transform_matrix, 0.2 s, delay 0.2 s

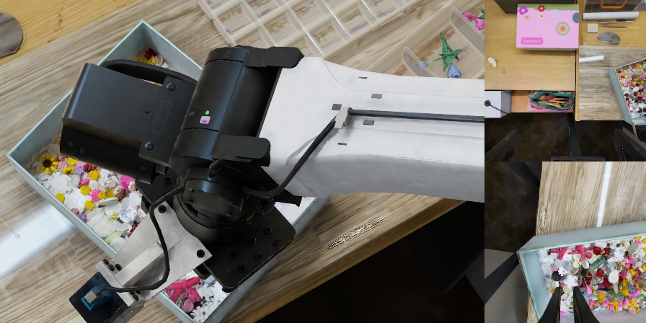R 236 9 74, 0 14 -99, 98 19 3, 14. L 273 278 312, 46 2 -89, 2 -100 -1, 95. Camera 58 74 844, 27 -15 -95, -50 -87 0
right matrix: -0.189 0.982 0.002 0.236 0.972 0.187 0.141 0.009 0.138 0.029 -0.990 0.074; gripper: 0.014
left matrix: 0.888 0.020 0.460 0.273 0.014 -1.000 0.015 0.278 0.460 -0.007 -0.888 0.312; gripper: 0.095

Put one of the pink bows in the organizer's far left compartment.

right matrix: -0.175 0.985 -0.001 0.233 0.969 0.173 0.177 0.024 0.174 0.030 -0.984 0.059
left matrix: 0.888 0.020 0.460 0.273 0.015 -1.000 0.015 0.278 0.460 -0.007 -0.888 0.313
